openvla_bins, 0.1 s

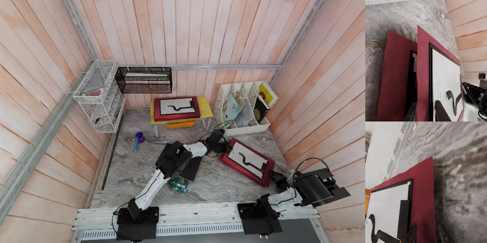R 529 308 881, -14 -41 90, 52 75 42, 25. L 301 174 942, 85 21 49, 53 -22 -82, 20. Camera 896, 2 -62 -78

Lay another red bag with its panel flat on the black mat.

128 128 128 128 128 128 68 127 127 128 128 128 128 51
